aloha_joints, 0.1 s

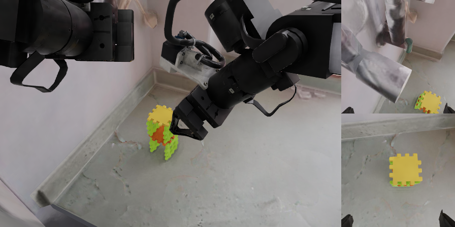R joints 38 79 61 -36 -12 -16, 260 26 176, 31 53 -79, 86 -51 -1, 91. L joints -24 53 65 -48 -19 -12, 274 170 314, 84 -1 -55, -2 -100 -1, 92. Camera -67 40 494, 71 4 -70, 4 -100 -2
[-0.421, 0.921, 1.131, -0.837, -0.328, -0.208, 1.00, 0.670, 1.387, 1.069, -0.632, -0.214, -0.284, 0.99]

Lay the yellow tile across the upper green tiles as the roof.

[-0.421, 0.921, 1.131, -0.837, -0.328, -0.208, 1.00, 0.671, 1.361, 1.068, -0.647, -0.219, -0.289, 1.00]
